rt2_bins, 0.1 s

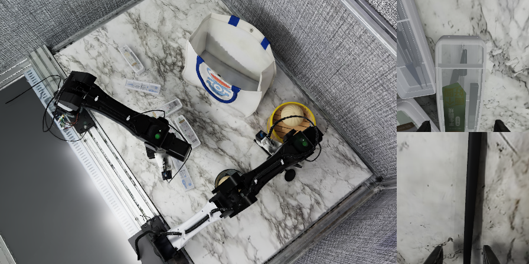R 488 -306 27, -5 1 -100, 99 11 -5, 33. L 183 -35 45, -1 2 -100, -92 39 2, 55. Camera 146 -298 1167, 15 21 -97, 81 -59 0

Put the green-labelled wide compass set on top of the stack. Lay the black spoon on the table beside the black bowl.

0 128 128 125 127 128 128 165 128 128 125 128 128 128 109
